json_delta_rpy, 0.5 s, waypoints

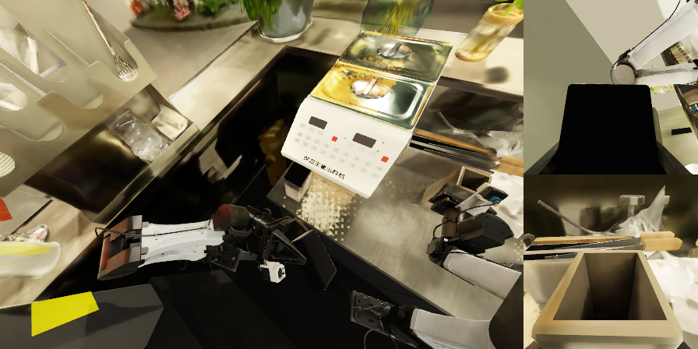R 417 -448 135, 93 -30 -19, -31 -95 -1, 75. L 91 -21 333, -22 -93 30, 50 -37 -78, 76. Camera 62 4 734, 39 28 -88, 31 -94 -16

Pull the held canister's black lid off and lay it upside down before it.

{"right": {"position": {"x": -3.5, "y": -1.3, "z": -8.8}, "rotation": {"roll": 0.0, "pitch": 0.7, "yaw": -0.5}, "grip": 0.36}, "left": {"position": {"x": 3.4, "y": 1.6, "z": -3.6}, "rotation": {"roll": 0.0, "pitch": 0.4, "yaw": 1.2}, "grip": 0.37}}
